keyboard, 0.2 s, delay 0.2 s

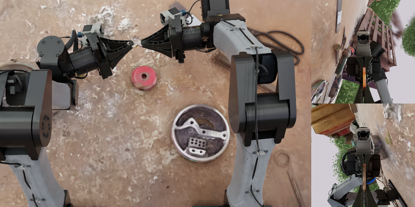R -12 720 408, -99 12 -6, 14 93 -33, 3. L -53 725 406, 92 1 40, -13 -93 34, 3. Camera 854, 2 94 33, 100 -2 0

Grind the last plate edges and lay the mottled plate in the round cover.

R> z14 L> w2 x3
